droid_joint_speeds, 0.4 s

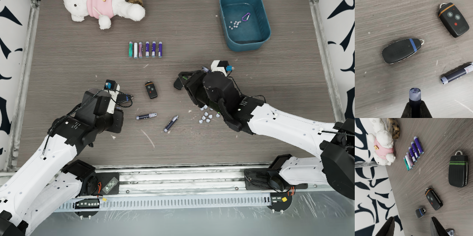R joints 46 82 41 11 6 88, 300 -16 137, 66 55 -51, -33 -39 -86, 42. L joints -27 54 30 -36 -3 -10, 215 208 74, 47 -18 -87, -27 -96 5, 11. Camera -44 26 861, 29 -2 -96, -3 -100 1

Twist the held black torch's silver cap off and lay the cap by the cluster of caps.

[0.01, -0.01, 0.00, 0.00, 0.01, 0.00, 0.54, -0.08, 0.81, 0.52, 0.35, 0.36, -1.56, 1.00]
